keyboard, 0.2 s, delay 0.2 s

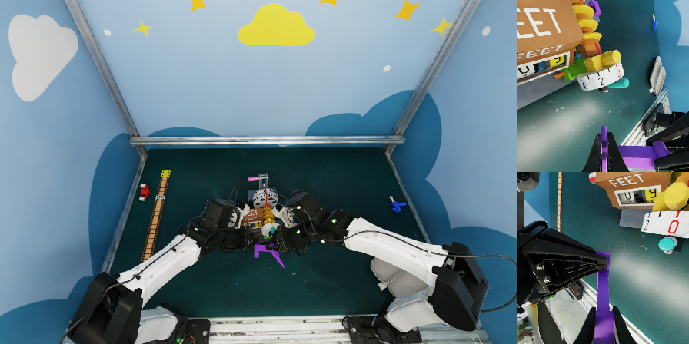R 50 746 317, -68 73 1, 71 66 23, 16. L 1 776 349, 71 67 22, 70 -67 -23, 4. Camera 906, 1 78 63, 100 -2 0

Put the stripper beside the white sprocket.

R> r2 x16 L> a6 r2 s6 k1 e1 z11
